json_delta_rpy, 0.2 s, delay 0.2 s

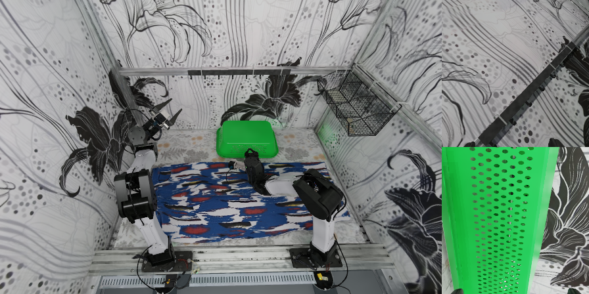R 456 -76 106, 95 -4 -30, 30 5 95, 72. L 486 266 418, 58 -73 37, -35 -63 -69, 49. Camera -109 88 879, 63 -1 -78, -2 -100 0

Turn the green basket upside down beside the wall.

{"right": {"position": {"x": -0.2, "y": -0.4, "z": -0.1}, "rotation": {"roll": 0.0, "pitch": 0.2, "yaw": -0.4}}, "left": {"grip": 0.55}}
